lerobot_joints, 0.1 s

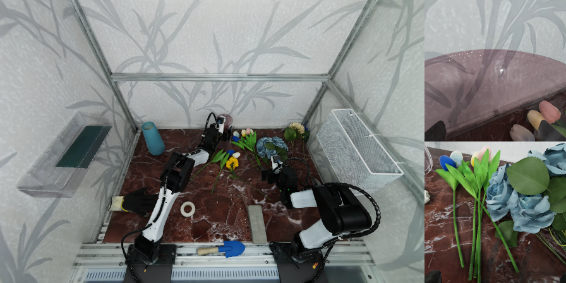R joints 7 92 20 48 2 -6, 382 -267 80, 91 7 -42, 13 -98 12, 94. L joints -28 144 103 38 -3 0, 620 -25 157, 90 -44 -6, -44 -90 0, 79. Camera -104 56 882, 64 -1 -77, -1 -100 0
{"right_j1.pos": 7.0, "right_j2.pos": 92.1, "right_j3.pos": 20.3, "right_j4.pos": 47.9, "right_j5.pos": 1.9, "right_j6.pos": -6.5, "right_grip.pos": 99, "left_j1.pos": -28.1, "left_j2.pos": 144.2, "left_j3.pos": 103.5, "left_j4.pos": 37.6, "left_j5.pos": -3.0, "left_j6.pos": 0.1, "left_grip.pos": 83}

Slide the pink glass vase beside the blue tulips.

{"right_j1.pos": 7.0, "right_j2.pos": 92.1, "right_j3.pos": 20.3, "right_j4.pos": 47.9, "right_j5.pos": 1.9, "right_j6.pos": -6.5, "right_grip.pos": 99, "left_j1.pos": -28.6, "left_j2.pos": 144.7, "left_j3.pos": 102.8, "left_j4.pos": 40.5, "left_j5.pos": -3.5, "left_j6.pos": -0.1, "left_grip.pos": 100}
